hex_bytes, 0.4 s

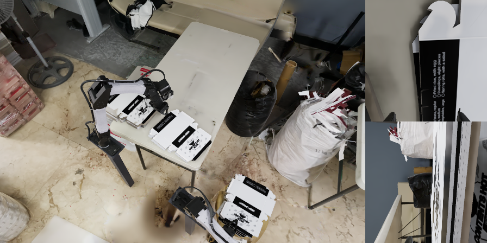R 280 1370 234, 68 14 72, -5 99 -15, 30. L -128 1102 802, 23 97 4, 73 -15 -67, 51. Camera 1178, -1 83 55, 100 1 0

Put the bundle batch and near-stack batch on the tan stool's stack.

80F86C84B47F8178095B1800800800800800800753
